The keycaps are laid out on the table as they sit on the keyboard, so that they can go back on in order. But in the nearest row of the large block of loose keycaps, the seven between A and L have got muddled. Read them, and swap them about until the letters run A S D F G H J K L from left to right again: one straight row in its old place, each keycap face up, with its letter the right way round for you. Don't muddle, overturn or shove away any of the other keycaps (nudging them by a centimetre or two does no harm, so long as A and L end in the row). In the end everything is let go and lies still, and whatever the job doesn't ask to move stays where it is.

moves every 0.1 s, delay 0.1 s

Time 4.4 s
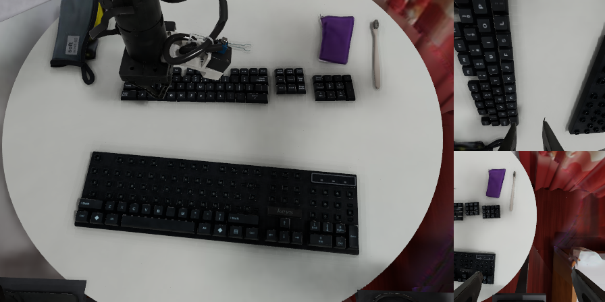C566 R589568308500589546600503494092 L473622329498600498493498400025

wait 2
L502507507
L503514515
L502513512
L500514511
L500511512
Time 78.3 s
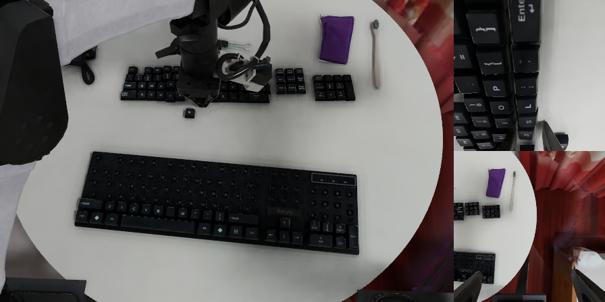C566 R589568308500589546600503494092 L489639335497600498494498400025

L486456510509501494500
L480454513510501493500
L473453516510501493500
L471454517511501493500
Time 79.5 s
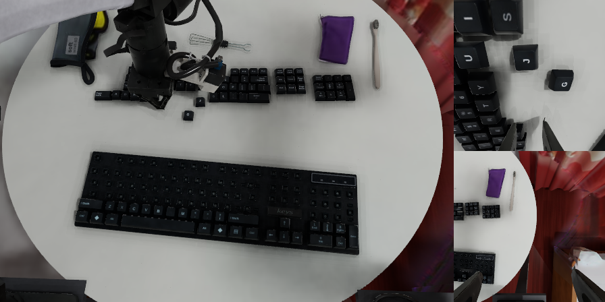C566 R589568308500589546600503494092 L470637333495600494495493400025

L500473512508501495500
L500476512507501496500
L500477512507501496500
L500479512507501496500
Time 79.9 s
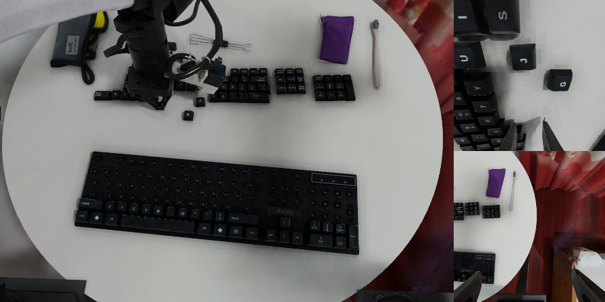C566 R589568308500589546600503494092 L470637333495600493494493400025

L500481512507501496500
L500482512506501496500
L501482513507501496500
L501483513507500496500
L501483513506500496500
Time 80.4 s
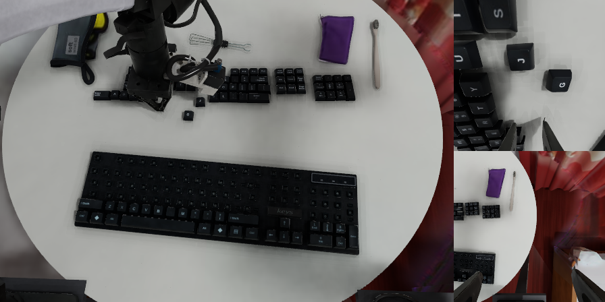C566 R589568308500589546600503494092 L470638332495600493494493400025

L500482512506500496500
L501482513506500496500
L501482513506500496500
L501482513506500496500
L501482513506500496500
L501482512506501497500
L503483511506501497500
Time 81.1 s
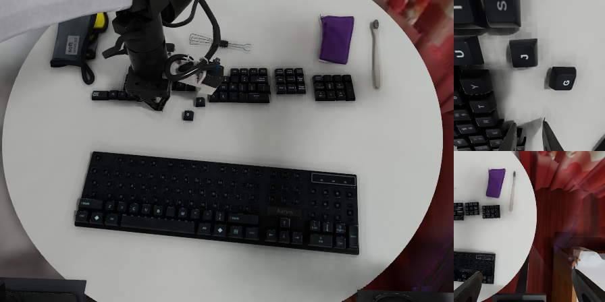C566 R589568308500589546600503494092 L469638333495600493495493400025

L505483510506501497500
L504484508505501497500
L503486506504500498500
L502490504503500498500
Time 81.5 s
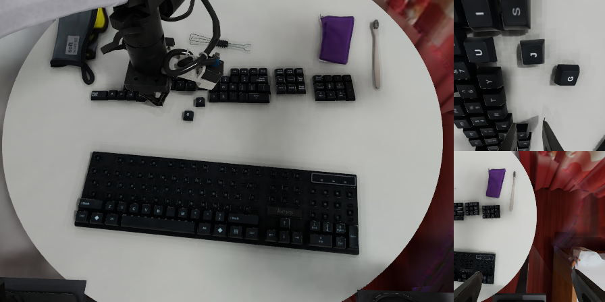C566 R589568308500589546600503494092 L470635335497600496493496400025

L501496501
hold
L499502498
L499502498
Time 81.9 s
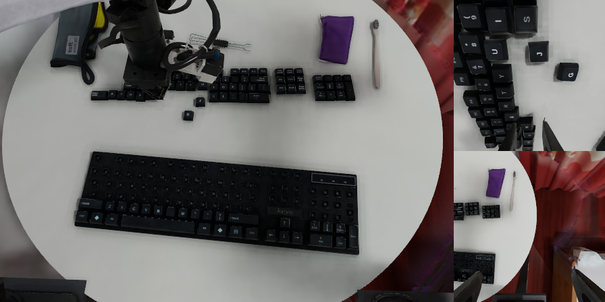C566 R589568308500589546600503494092 L470633336498600499493499400025

L499502498
L499502498
L499502498
L499502498
L499502498
L500502498
L500498499500500500500
L500494499501500500500
L501488500503500499500
L501483501504500498500
L501480501505500498500
L501481501505500498500
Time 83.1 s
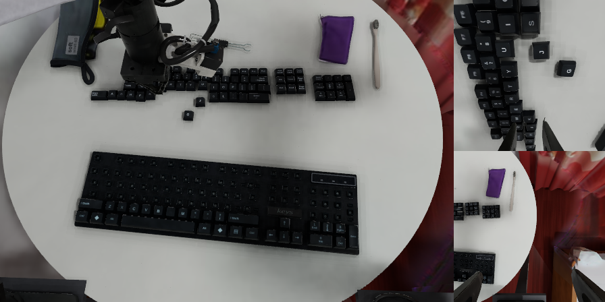C566 R589568308500589546600503494092 L470629337501600502494502400025

L501482501504500498500
L501482501504500498500
L501484500504500498500
L501483500504500498500
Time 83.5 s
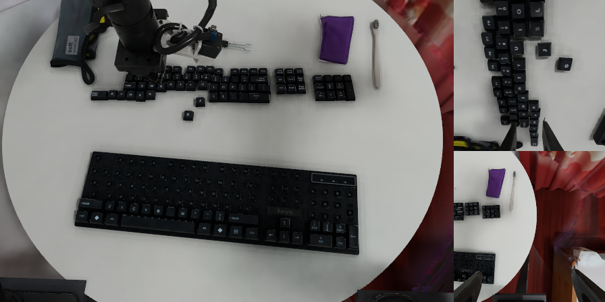C566 R589568308500589546600503494092 L471623337504600508494508401025

L501489500
L500496499
L500502499
L500502499
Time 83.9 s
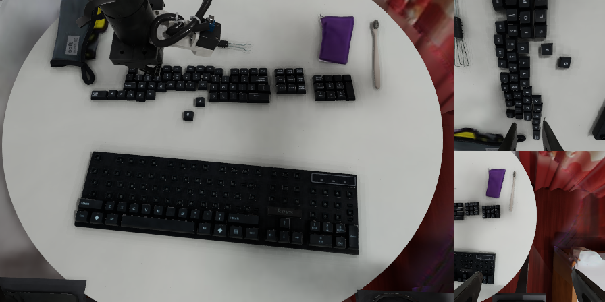C566 R589568308500589546600503494092 L471619338506599512494512401025

L500502499
L500502499
L500502499
L500502499
L500502499
L500502499
L500502499
L500502499
L500502499
L490510497496500503500
L479518495492500504500
L471524494489500506500
L470527494488500506500
L477527495489501506500
L487527495492502504500
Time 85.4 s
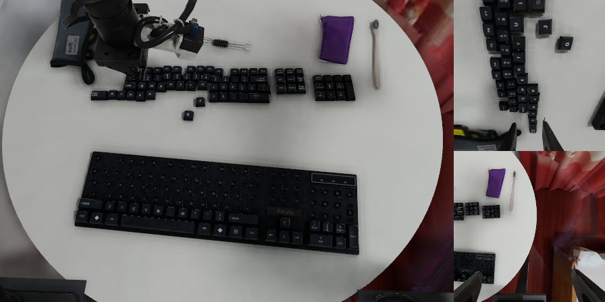C566 R589568308500589546600503494092 L463622337502600505495505400025

L493526496495502503500
L496525496496501502500
L497524499497501502500
L497520499497501502500
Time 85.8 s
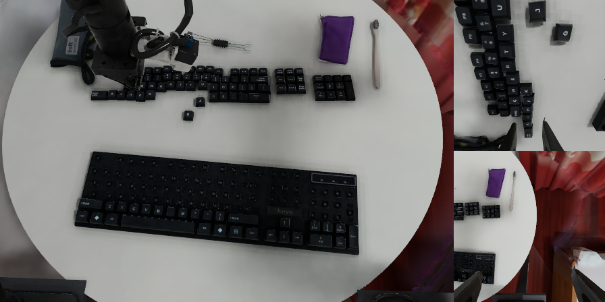C566 R589568308500589546600503494092 L461626336500600501494501400025

L497520499497501502500
L497520500497500502500
L497520500497500502500
L497519499497500502500
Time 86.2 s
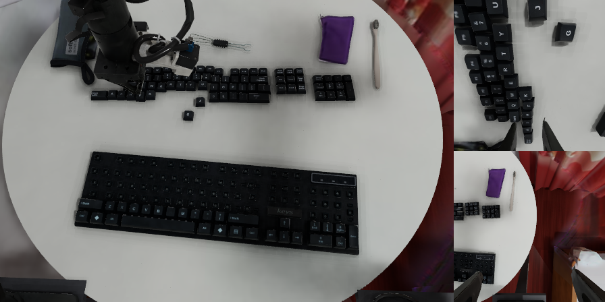C566 R589568308500589546600503494092 L461629336500600501494501400025

L497518499497500502500
L497516499
L497516500
L497516500
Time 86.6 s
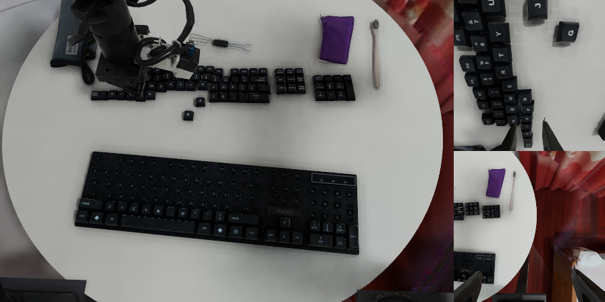C566 R589568308500589546600503494092 L461630336500600500494500400025

L497515500
L497514499
L497513499
L497513499
L497513499
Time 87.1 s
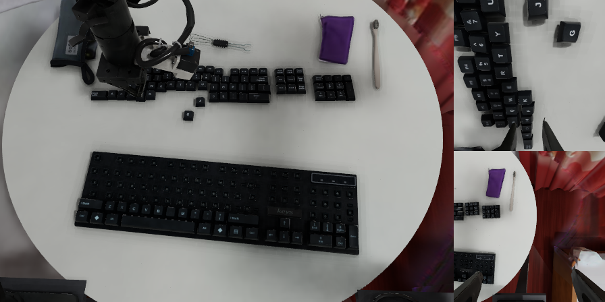C566 R589568308500589546600503494092 L461631336499600500494500400025

L497511499
L498506500
L498502501
hold
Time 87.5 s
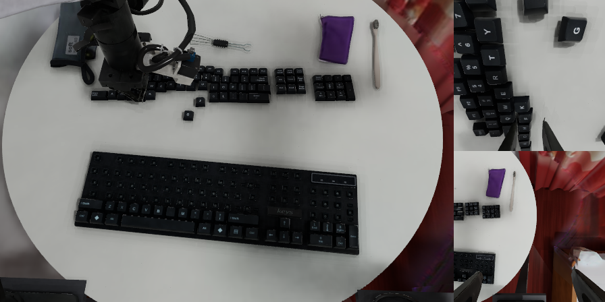C566 R589568308500589546600503494092 L461634335498600498494498400025

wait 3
L500503501
L500506501
L500506500
L500505499
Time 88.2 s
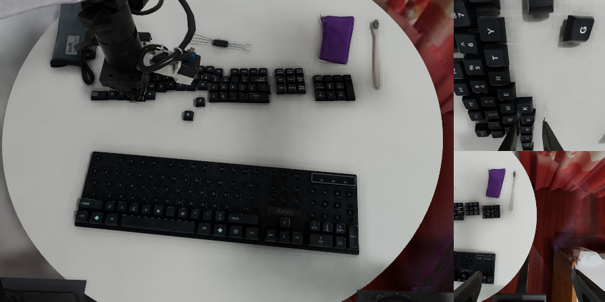C566 R589568308500589546600503494092 L461635336498600499494498400025

L500503499
hold
hold
hold
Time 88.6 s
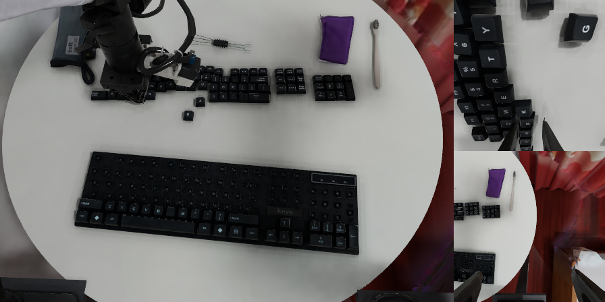C566 R589568308500589546600503494092 L461636336498600498494498400025

hold
L500501500
L500503500
L500504500
L500505499
L500505499
L500503500
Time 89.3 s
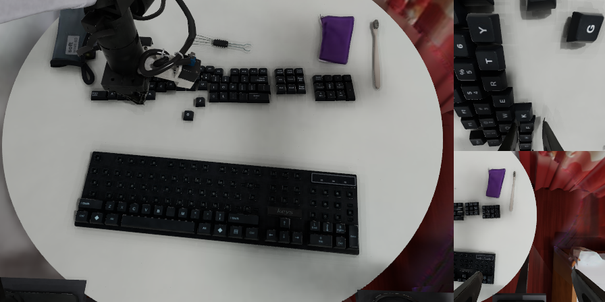C566 R589568308500589546600503494092 L461637336498600498494498400025

hold
hold
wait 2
L500499500501500499495
L500499500501500499495
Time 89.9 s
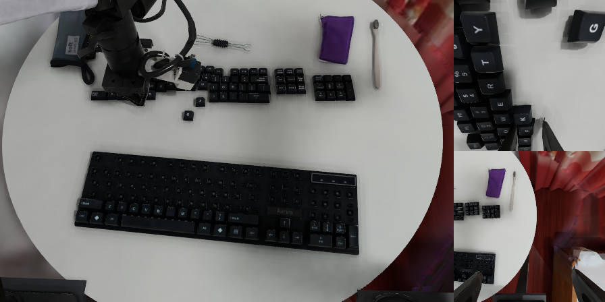C566 R589568308500589546600503494092 L461638336498600498494498400024

L500499499500500500494
L500497500500500500494
L501497501500500500494
L501497501501500500494
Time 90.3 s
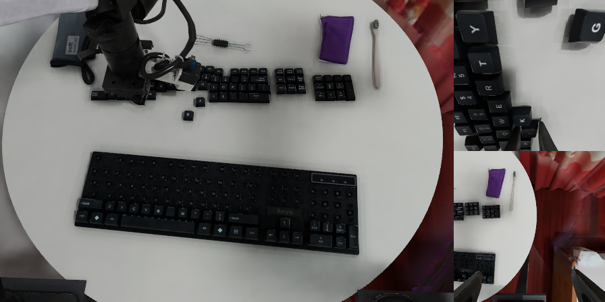C566 R589568308500589546600503494092 L460638335498600498494498400017

L501497502501500499495
L500497501500500500495
L501494501501500499507
L502491503503500499500
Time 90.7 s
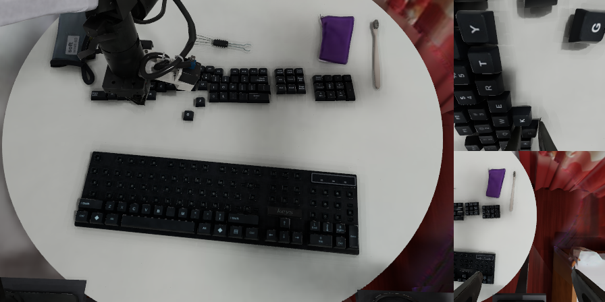C566 R589568308500589546600503494092 L460638335498600498494498400017

L502486505504500498500
L502480505505500497500
L503472507507500497500
L504463508509500496500
L504457509511500495500
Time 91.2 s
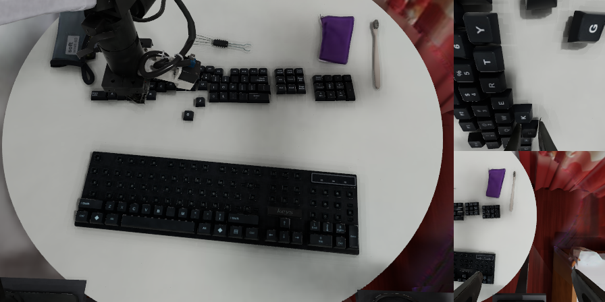C566 R589568308500589546600503494092 L461637336498600499494499400017

L504454509511500495500
L504462507509500496500
L503472506506500497500
L508479504504500498500
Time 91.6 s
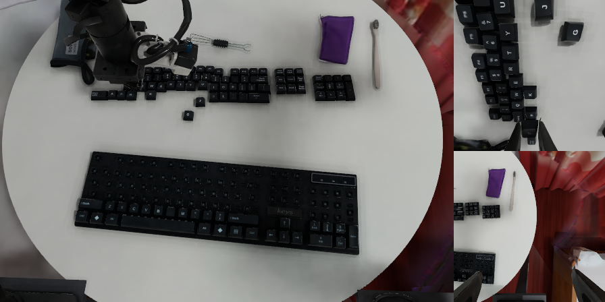C566 R589568308500589546600503494092 L461628337501600506494506400017

L514481503503500498500
L523482504503500498500
L529485503
L533492502500499499500
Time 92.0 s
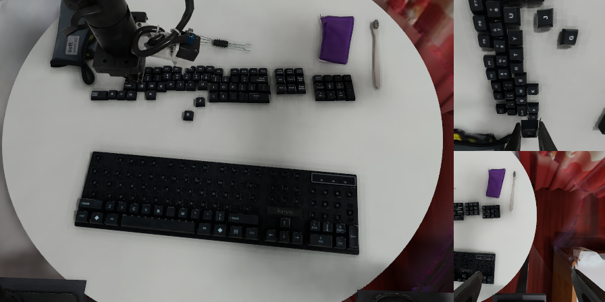C566 R589568308500589546600503494092 L464624338502600507493507401017

L532500500497498500500
L527506500497498501500
L524506500497498501500
L517509500497498501500
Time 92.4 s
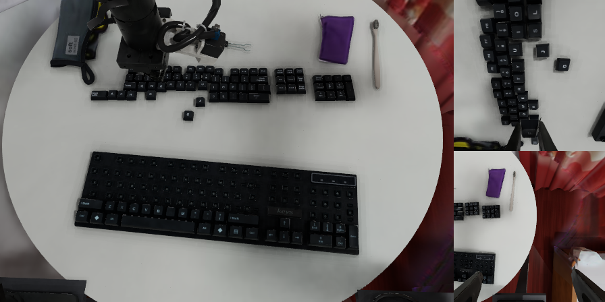C566 R589568308500589546600503494092 L472623337501600505492505400017

L510513500497498501500
L506511500498498501500
L505511499498498501500
L505511499
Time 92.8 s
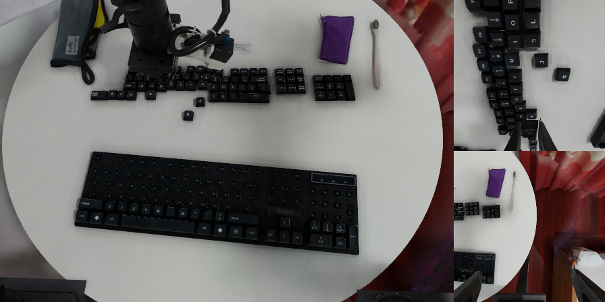C566 R589568308500589546600503494092 L474626337500600502493502400017

L504510498
L504511498498499501500
L504514498497499501500
L504514498497499501500
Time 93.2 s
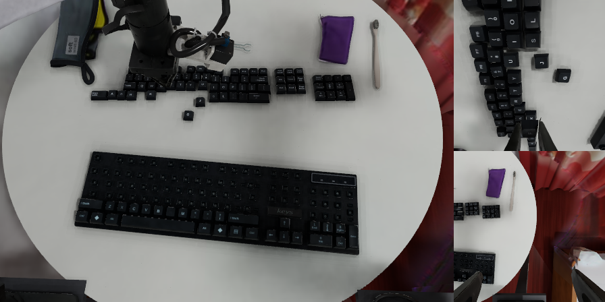C566 R589568308500589546600503494092 L474627337499600501493501400017

L504513498
L504510499
L504510498
L504511497
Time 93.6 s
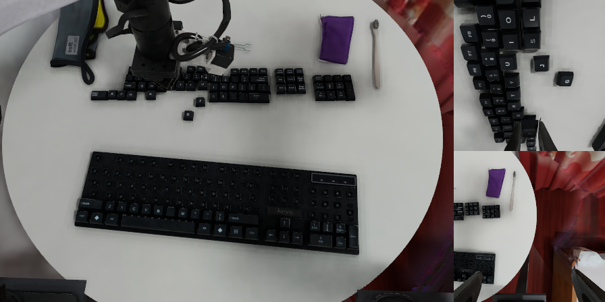C566 R589568308500589546600503494092 L474629337499600500493500400017

L503511496
L503511496
L503511496
L503511495
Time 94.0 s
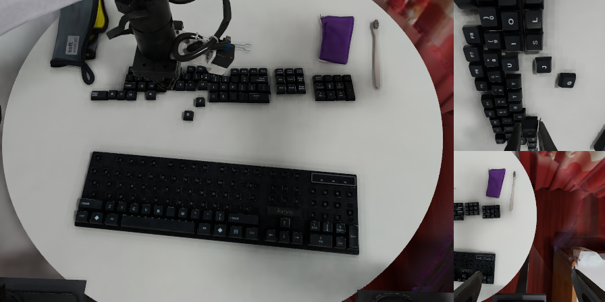C566 R589568308500589546600503494092 L474630337499600501493500400017

L502511495
L502510495
L503508496
L503505497
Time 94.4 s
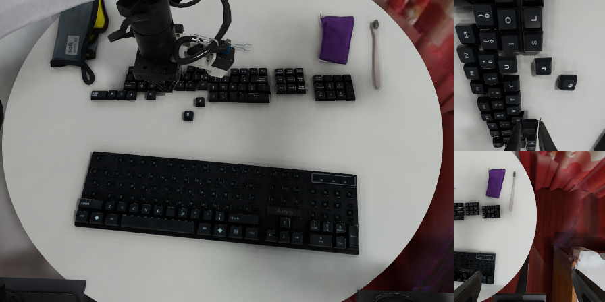C566 R589568308500589546600503494092 L474632337498600499494499400017

L502502498
hold
hold
hold
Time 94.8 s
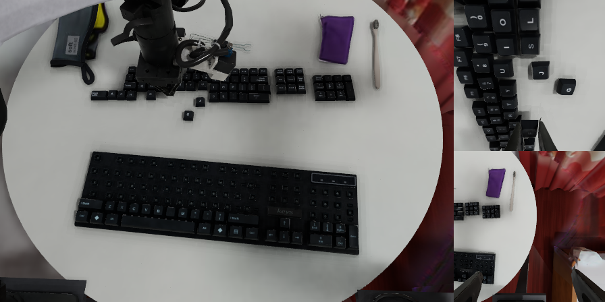C566 R589568308500589546600503494092 L475633336498600499494499400017

hold
L501502500
L500504499
L500505499
L500505499
L500504500
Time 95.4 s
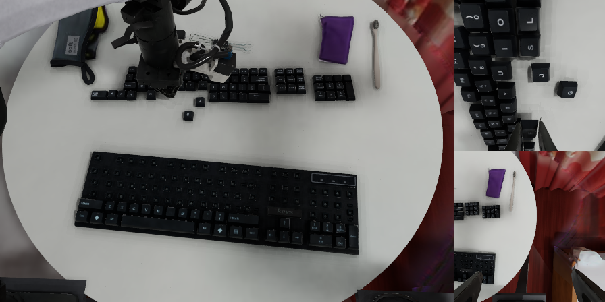C566 R589568308500589546600503494092 L475634336498600499494499400017

L500504499
L500503499
hold
hold
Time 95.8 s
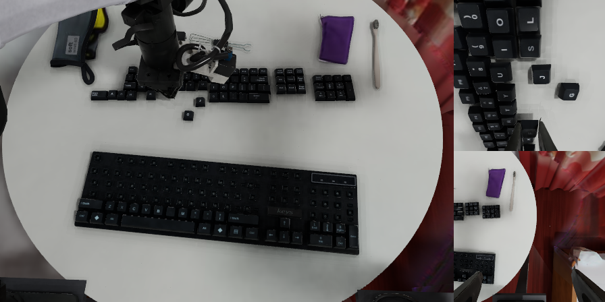C566 R589568308500589546600503494092 L475635336498600499494499400017

L500502500
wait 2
L500503499
L500505500
L500506500
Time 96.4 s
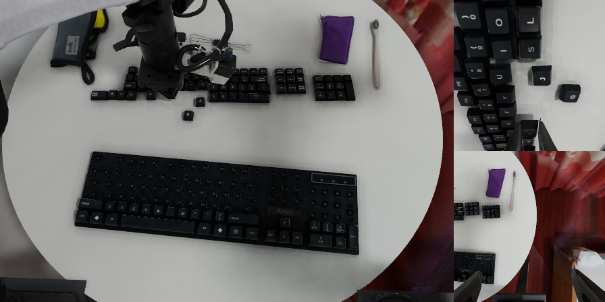C566 R589568308500589546600503494092 L475635336499600499494499400017

L500507500
L500507500
L500506500
L500504499
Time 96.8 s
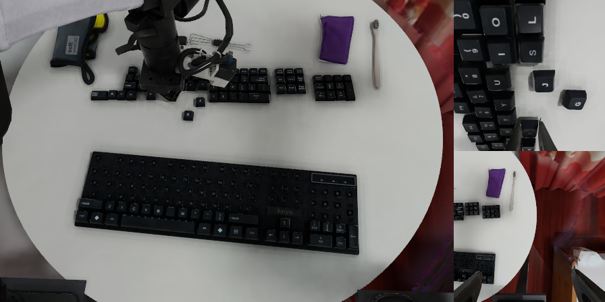C566 R589568308500589546600503494092 L475638336498600499494499400017

L500502499
hold
hold
hold
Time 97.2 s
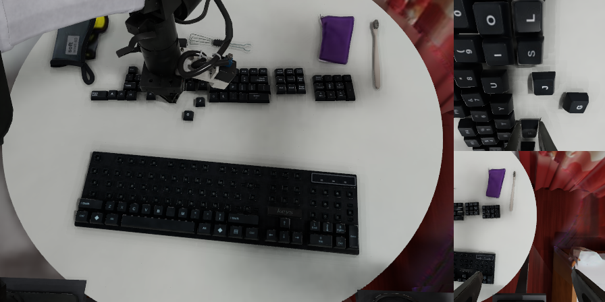C566 R589568308500589546600503494092 L475638336498600499494499400017

L500500500500500501514
L500500500500500501507
hold
hold
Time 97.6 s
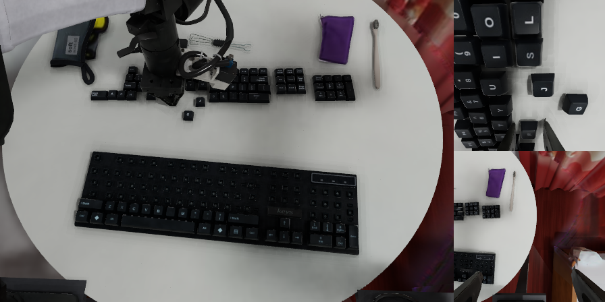C566 R589568308500589546600503494092 L475639336498600499494498400027

L499498501
L499498501
L499499501
L500495503501500500500
L501491505502500499500
L502486506504500498500
L503480508505500497500
L504472509507500496500
L505463510509500495500
L505453511512500493500
L506443513514500492500
L505449510512500493500
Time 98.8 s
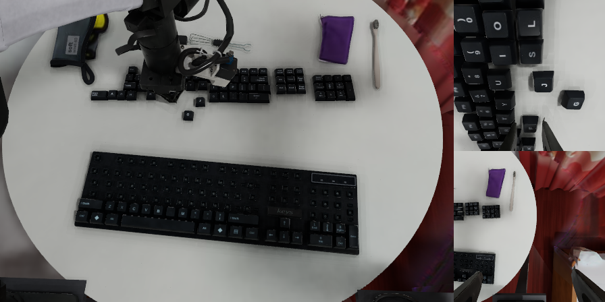C566 R589568308500589546600503494092 L476635337500600501494501400024

L503462508509500495500
L502472506507497496500
L500475506506493496500
L499475505505490496500
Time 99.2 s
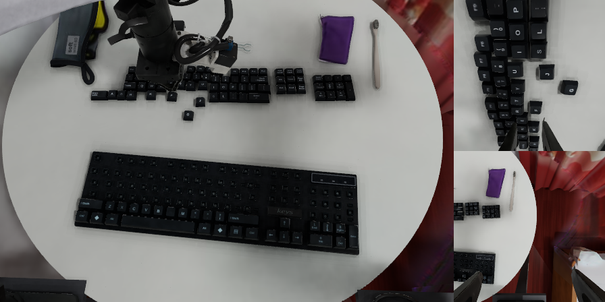C566 R589568308500589546600503494092 L476630338503600506495506400024

L498474505505487496500
L497474505505485496500
L496473506505484495500
L495473506505482495500
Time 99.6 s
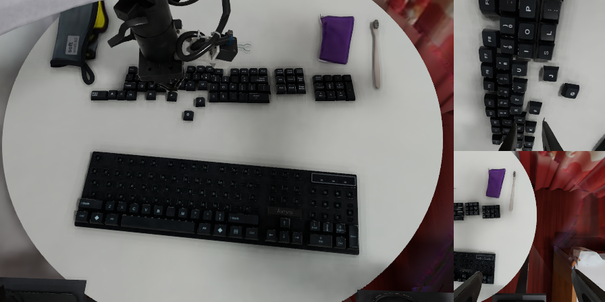C566 R589568308500589546600503494092 L476630338503600506507506400024

L495473505505481495500
L494474505505479495500
L493475505504477495500
L491477504503476495500
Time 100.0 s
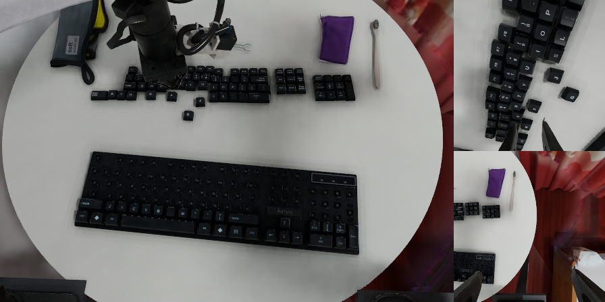C566 R589568308500589546600503494092 L476628338503600507523506403024

L490478504503475496500
L490478504503474496500
L490479504503474495500
L489479505504473495500
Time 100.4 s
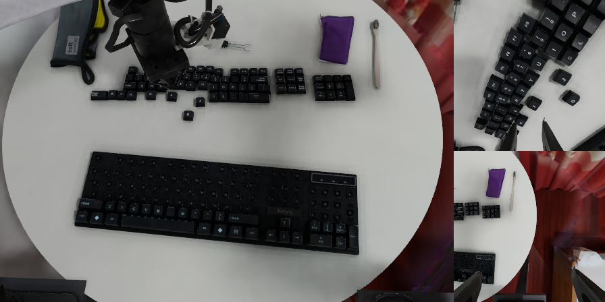C566 R589568308500589546600503494092 L475628338503600506545504411024

L488479504503473496500
L488481502502473496500
L488482502502473496500
L488483502502472496500
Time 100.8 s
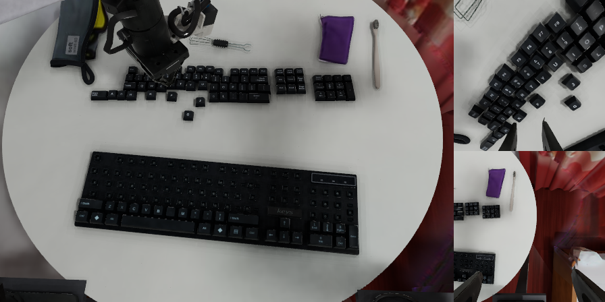C566 R589568308500589546600503494092 L473627339503600506566503425024

L488483501502472496500
L488484500501473497500
L488484500501474497500
L488484501502475497500
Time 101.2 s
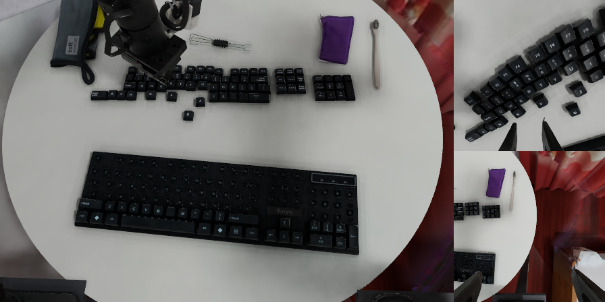C566 R589568308500589546600503494092 L471628339502600506583501444024

L488484501502475497500
L488485500502476497500
L488485500502477497500
L489484500502478497500
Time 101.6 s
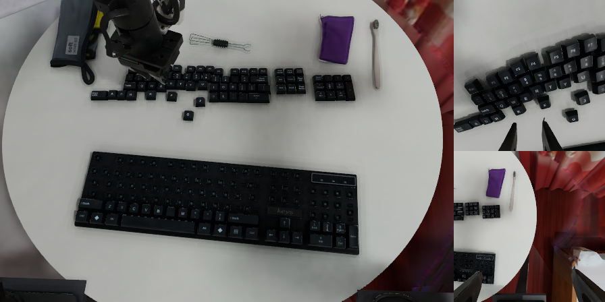C566 R589568308500589546600503494092 L470628339502600505593500464024

L489483500502479497500
L490483500502481498500
L490484500502482498500
L491484501502484498500
